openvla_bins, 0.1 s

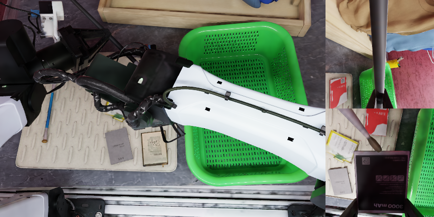R -4 5 602, 6 9 99, 98 -17 -5, 62. L -125 -155 620, 77 -52 37, 31 -21 -93, 10. Camera 705, -8 -34 -94

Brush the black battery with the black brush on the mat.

128 128 128 128 128 128 134 128 128 128 128 128 128 0
